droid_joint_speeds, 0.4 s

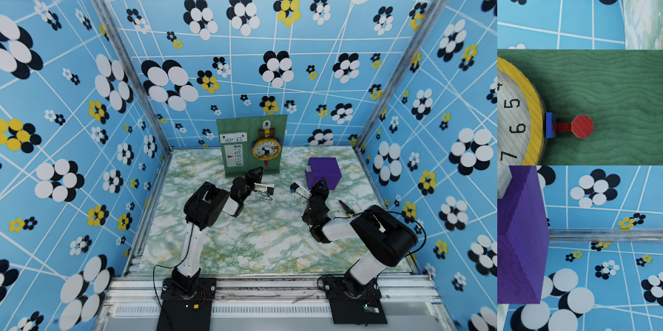R joints 34 95 25 70 62 -89, 363 -239 171, 88 -47 0, 0 -1 100, 28. L joints -29 127 57 69 5 90, 481 18 110, 82 -57 -3, -3 1 -100, 39. Camera -129 66 893, 64 1 -77, 0 -100 -2

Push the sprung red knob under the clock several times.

[0.00, 0.00, 0.00, 0.00, 0.00, 0.00, 0.69, 0.00, 0.00, 0.00, 0.00, 0.00, 0.00, 0.59]
